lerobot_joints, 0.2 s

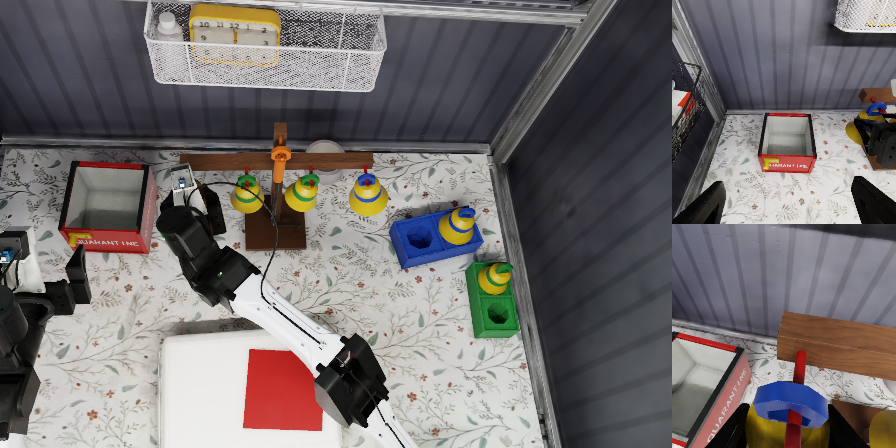R joints 46 140 130 -16 33 11, 524 117 216, 91 17 -37, 20 -98 5, 53. L joints -1 60 63 -24 -1 1, 357 305 337, 93 0 -35, 0 -100 0, 92. Camera 2 -2 1205, 42 -13 -90, -6 -99 12
{"right_j1.pos": 46.4, "right_j2.pos": 139.7, "right_j3.pos": 130.3, "right_j4.pos": -16.3, "right_j5.pos": 33.5, "right_j6.pos": 11.5, "right_grip.pos": 57, "left_j1.pos": -0.6, "left_j2.pos": 59.8, "left_j3.pos": 63.2, "left_j4.pos": -24.1, "left_j5.pos": -1.2, "left_j6.pos": 1.4, "left_grip.pos": 100}

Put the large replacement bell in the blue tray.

{"right_j1.pos": 46.1, "right_j2.pos": 139.0, "right_j3.pos": 129.9, "right_j4.pos": -14.2, "right_j5.pos": 33.0, "right_j6.pos": 11.5, "right_grip.pos": 12, "left_j1.pos": -0.6, "left_j2.pos": 59.8, "left_j3.pos": 63.2, "left_j4.pos": -24.1, "left_j5.pos": -1.2, "left_j6.pos": 1.4, "left_grip.pos": 100}
